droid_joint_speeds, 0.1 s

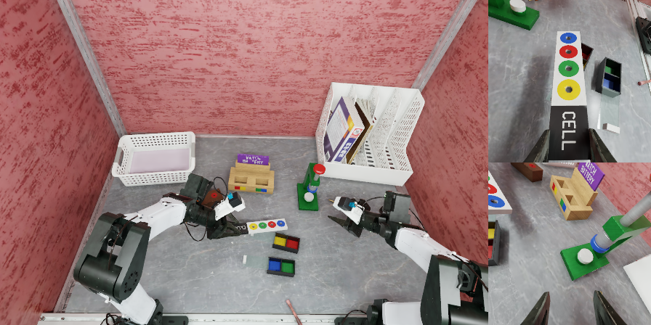R joints -11 78 33 -4 -50 -64, 321 -240 109, 57 65 -50, 82 -45 36, 47. L joints -19 93 50 -24 50 44, 267 79 91, -2 -80 -59, -96 -15 24, 38. Camera -128 71 884, 64 -2 -77, 0 -100 2

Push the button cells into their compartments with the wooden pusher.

[-0.25, 0.49, 0.39, -0.36, -0.15, -0.29, 0.49, -0.02, 0.00, 0.00, 0.02, -0.01, -0.03, 1.00]
